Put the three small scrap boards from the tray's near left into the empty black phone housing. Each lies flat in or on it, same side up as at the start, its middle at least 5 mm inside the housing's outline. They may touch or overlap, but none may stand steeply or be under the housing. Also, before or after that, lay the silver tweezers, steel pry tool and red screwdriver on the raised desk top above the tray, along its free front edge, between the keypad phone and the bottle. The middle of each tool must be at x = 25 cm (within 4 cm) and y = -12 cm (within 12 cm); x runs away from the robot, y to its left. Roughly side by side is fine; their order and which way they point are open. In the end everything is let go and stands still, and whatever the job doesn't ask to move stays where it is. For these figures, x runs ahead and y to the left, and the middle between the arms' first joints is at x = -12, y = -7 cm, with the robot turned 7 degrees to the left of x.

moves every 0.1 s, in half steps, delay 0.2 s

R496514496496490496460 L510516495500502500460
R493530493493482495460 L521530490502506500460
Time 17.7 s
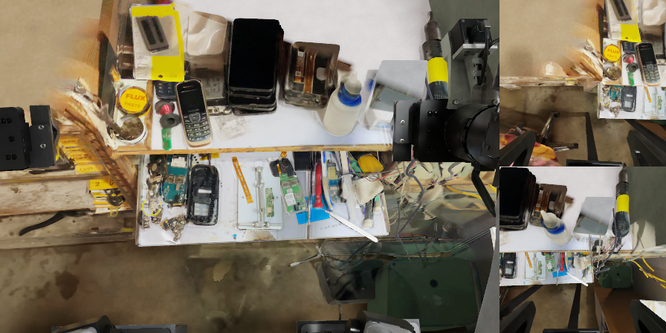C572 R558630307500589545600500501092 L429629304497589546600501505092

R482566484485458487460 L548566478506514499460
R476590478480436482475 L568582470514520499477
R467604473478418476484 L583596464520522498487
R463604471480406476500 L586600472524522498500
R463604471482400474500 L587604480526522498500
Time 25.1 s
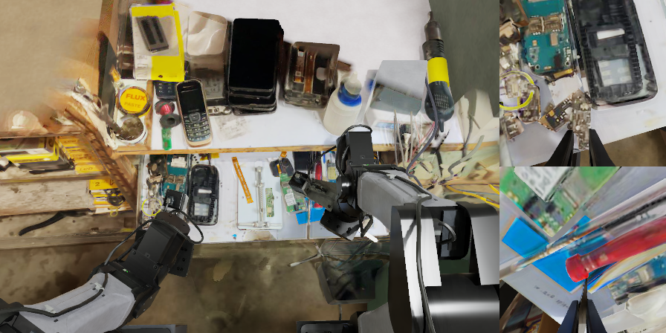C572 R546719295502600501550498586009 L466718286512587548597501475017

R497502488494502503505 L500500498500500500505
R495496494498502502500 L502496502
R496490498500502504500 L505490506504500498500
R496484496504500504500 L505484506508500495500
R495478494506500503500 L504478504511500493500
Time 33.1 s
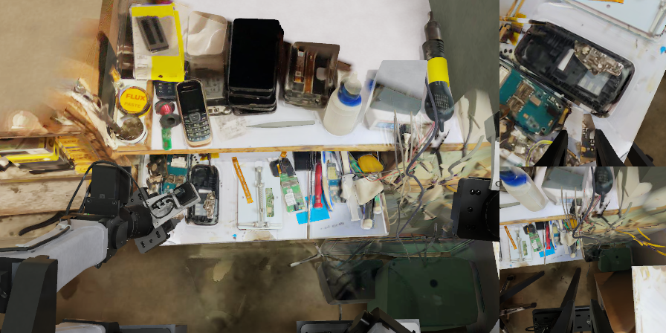C572 R571640286501592539600502492017 L465715295543586528546506411028

R501490492502504496500
R499492492
R499494494
R500496496
hold
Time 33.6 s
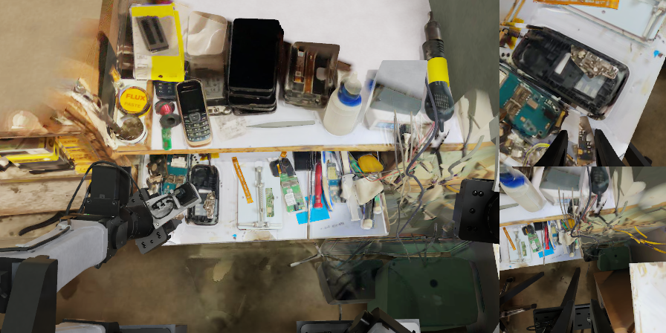C572 R571638285503592540599501489017 L466714295544585528546505411028

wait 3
L498506496496500502500
L499514490494500503500
L499518486490500503500
L498524482488500503500
L498526480486500503500
L498524480486500503500
L499520484490500503500
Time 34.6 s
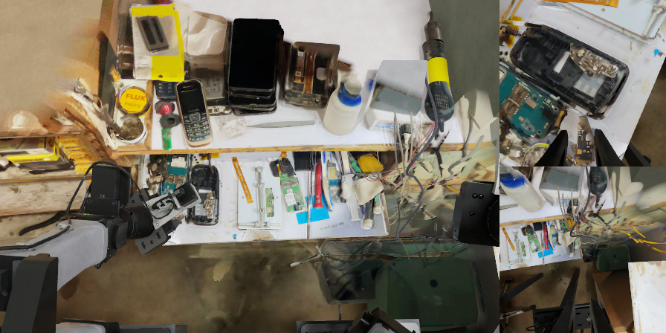C572 R571638284504591540599500489017 L465716294544586526546503411028

L499516488492500503500
L497516488492500503500
L497516488492500503500
L497516488492500503500
L497512490494500503500
L497506494
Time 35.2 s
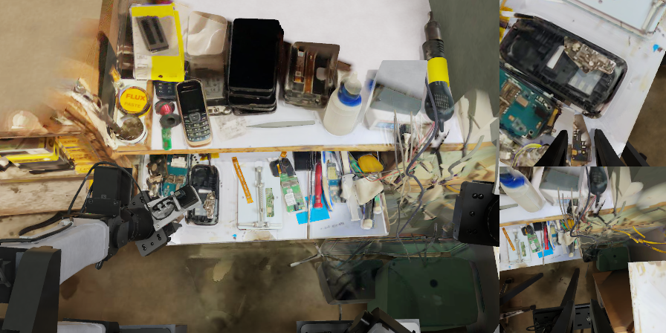C572 R571638284504591540599500489017 L465717293544586524546501411028

L497506494
L498506496
L498504496
L500504496
L498504496
L498504496
L498504498
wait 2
L498502498498498502495
L498502498498498502495
L498502496498498500490
L498502496498500500490
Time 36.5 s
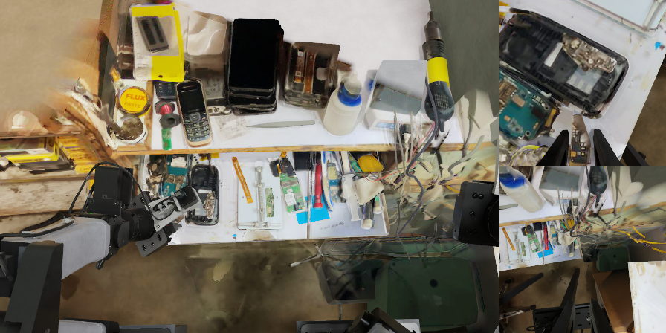C572 R571638284504591540599500489017 L465717293544587524546501411025

L497502494496500500490
L499502494496500500491
L499502494496500500495
L499502494496500500495
L500496498500500500495
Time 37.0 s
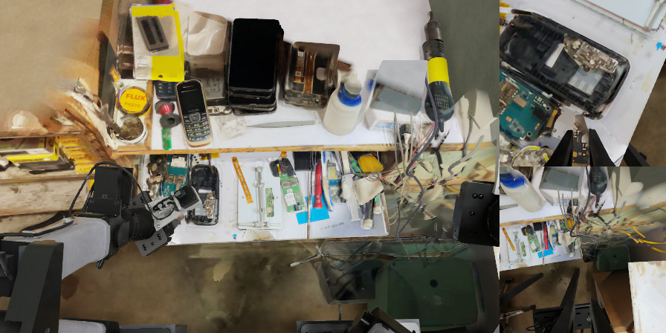C572 R571638284504591540599500489017 L465718294544587524546502411017

L500490502502500500505
L496490500504498500500
L492488499
L488476495510494499500
L481464492514490501500
L488446499518482498500
L497430514520474496500
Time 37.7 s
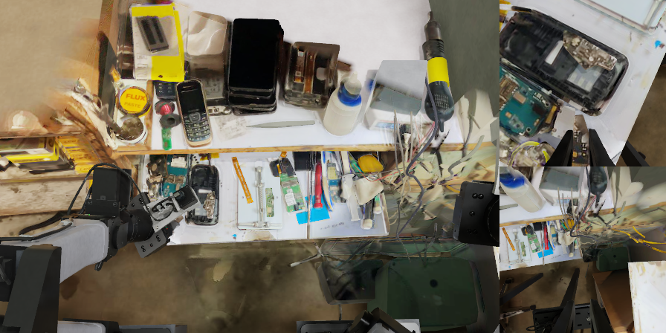C572 R571638284504591540599500489017 L464717291543587525547502412017

L515436531514448495500
L527450534505426491500
L535470535499406488500
L530474545501388488500
L528470562507378487500
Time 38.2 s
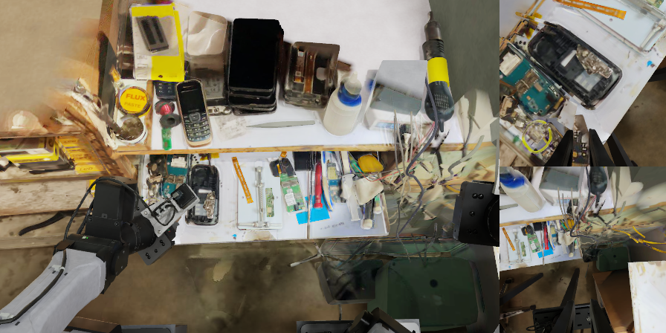C572 R571638284504591540599500489017 L467710290533588535568504426017

L531464575515374485500
L526470582519388484500
L525478580524406482500
L516486563525434484500
L517488555525458484500
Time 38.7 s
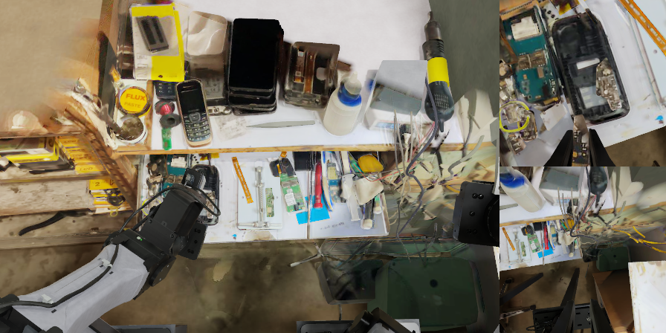C572 R571638284504591540599501489017 L472712292508591541596504472017

L523474556526476482500
L525472550525486484500
L524472542521490486500
L524472540519492486500
L524472538519494488500
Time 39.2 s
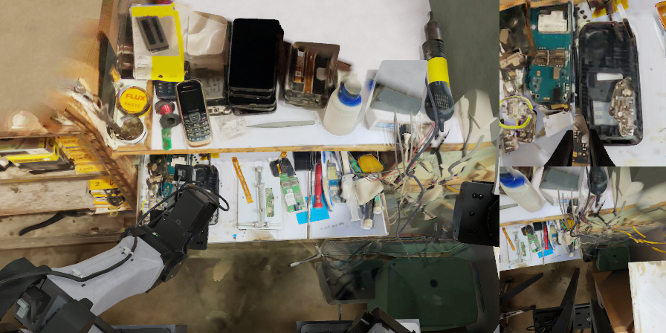C572 R571638284504592540599501489017 L471714295500590545600504492017

L524472538519496488500
L519480532515498491500
L514490525510498495500
L509498515
L505502510502500500500
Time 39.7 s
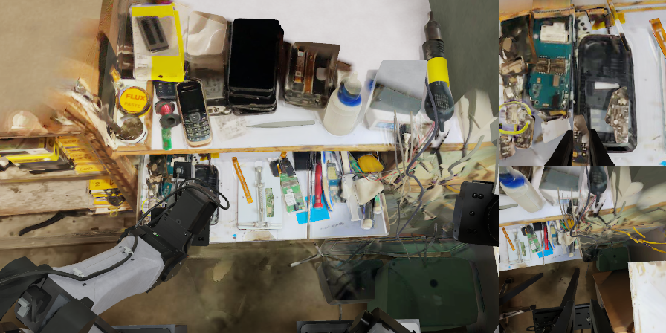C572 R571638284504591540599500489017 L472714297501588548600501495017

L507498509
L507496509
L507494509
L507494509
L507494507
L507494507
L507494507
L507496507
L505496506
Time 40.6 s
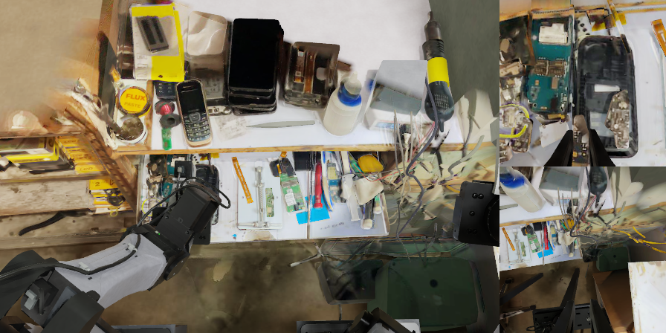C572 R571638284504591540599500489017 L473714298501588548600501495017

L502498502
hold
hold
L500500500500500500517
L500500500500500500517
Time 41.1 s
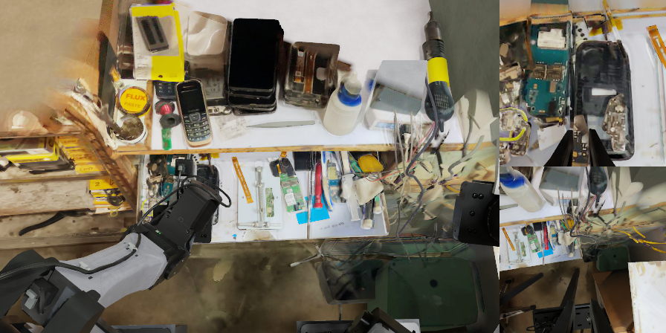C572 R571638284504591540599500489017 L473714299502587549600501495017

L500500500500500500511
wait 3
L500490500
L502480502502500500500
L488460501502512500500
L474446496502524502500
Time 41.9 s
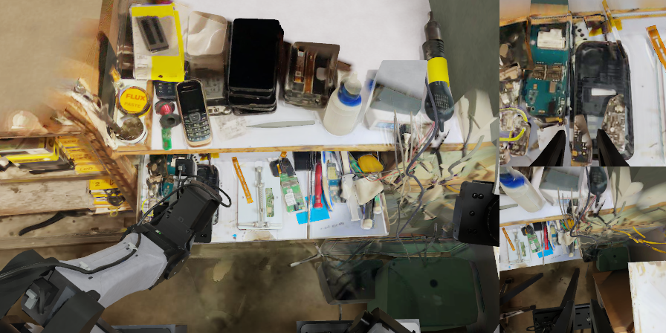C572 R571638284504591540599500489016 L473713299502587549600501495033

L443454489502554504500
L418480477499578506500
L416522460495592511500
L441544451493600509500
L488556457494588503500
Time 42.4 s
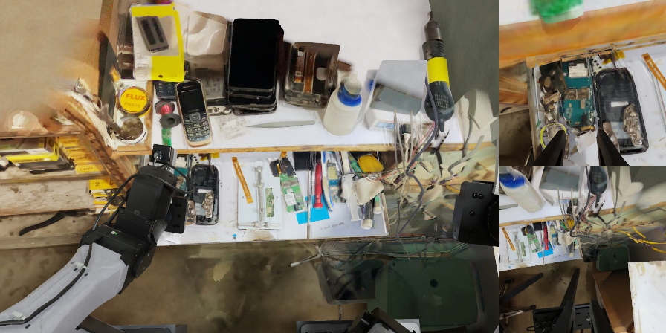C572 R571638284504591540599500489016 L461703304508583556598503481033

L515560466498568496500
L532548473501548492500
L527528483505530489500
L520508496507518489500
L516502497505510489500
